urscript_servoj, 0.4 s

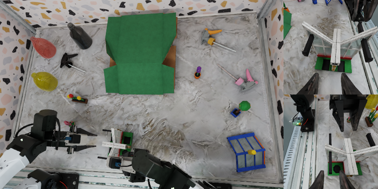R joints 58 53 28 -10 -21 -14, 103 -18 136, 9 84 -54, 99 -11 0, 27. L joints -16 67 31 -30 55 60, 170 109 110, 0 -85 -52, -100 0 1, 36. Camera 146 -210 844, 27 18 -95, 4 -98 -17
servoj([1.0181, 0.9314, 0.4828, -0.1689, -0.3733, -0.2482]) # right
rq_move(180) # right
servoj([-0.2858, 1.1657, 0.5364, -0.5188, 0.9538, 1.0468]) # left
rq_move(154) # left

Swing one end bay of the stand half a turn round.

servoj([1.0181, 0.9308, 0.4823, -0.1663, -0.3749, -0.2485]) # right
rq_move(181) # right
servoj([-0.3383, 1.2058, 0.5833, -0.5747, 0.9571, 1.1166]) # left
rq_move(156) # left
